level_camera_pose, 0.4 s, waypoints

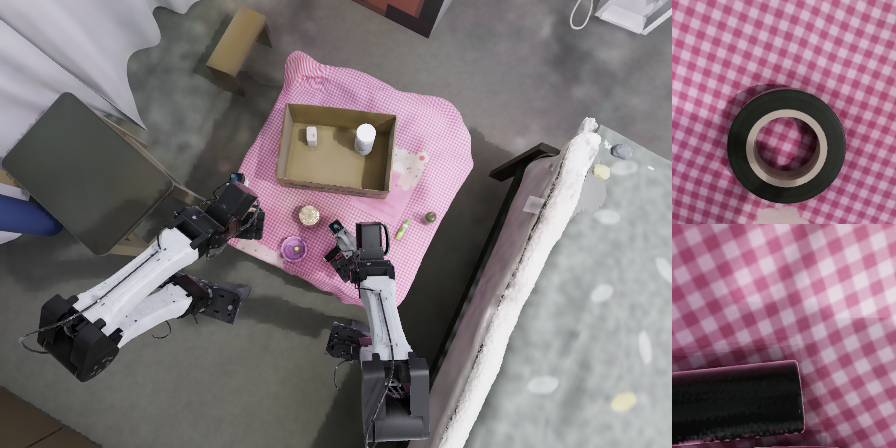R 47 916 61, -18 96 22, 80 1 60, 81. L -233 851 144, 3 97 26, 99 1 -13, 85. Camera 930, 0 99 16, 100 0 0
R512729265482596522580501560081 L442713286503597526599501487085

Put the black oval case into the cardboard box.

R512730265483596522580501560023 L444717289506595530599498487086
